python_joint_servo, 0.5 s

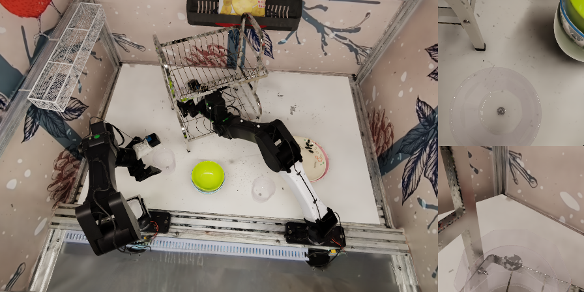R joints 46 145 105 32 -6 -2, 485 202 117, 63 76 -16, 77 -64 0, 90. L joints 26 61 42 -68 40 85, 186 275 127, 31 -56 -77, -87 -50 1, 89. Camera -176 32 951, 47 2 -88, 7 -100 1
right.servo_j([0.796, 2.535, 1.830, 0.554, -0.098, -0.035])
right.gripper.move(0.090)
left.servo_j([0.452, 1.061, 0.733, -1.184, 0.707, 1.485])
left.gripper.move(0.089)

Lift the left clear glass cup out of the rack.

right.servo_j([0.799, 2.615, 1.965, 0.482, -0.084, -0.033])
left.gripper.move(0.090)
